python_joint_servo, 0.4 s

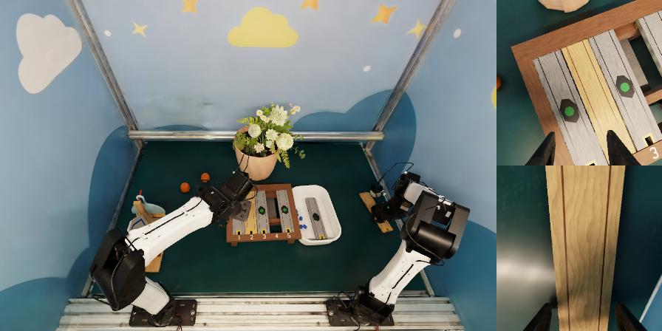R joints -30 112 73 -43 -2 -43, 331 -496 20, 13 -5 -99, 22 -97 8, 60. L joints -42 87 68 -41 -9 -21, 296 75 152, 47 -21 -86, -34 -94 4, 45. Camera -125 58 890, 64 -1 -77, 0 -100 2
right.servo_j([-0.529, 1.951, 1.269, -0.744, -0.034, -0.753])
right.gripper.move(0.060)
left.servo_j([-0.729, 1.526, 1.193, -0.720, -0.157, -0.363])
left.gripper.move(0.045)

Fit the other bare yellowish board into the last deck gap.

right.servo_j([-0.530, 1.955, 1.253, -0.722, -0.036, -0.763])
right.gripper.move(0.020)
left.servo_j([-0.515, 1.528, 1.118, -0.509, 0.194, 0.143])
left.gripper.move(0.061)
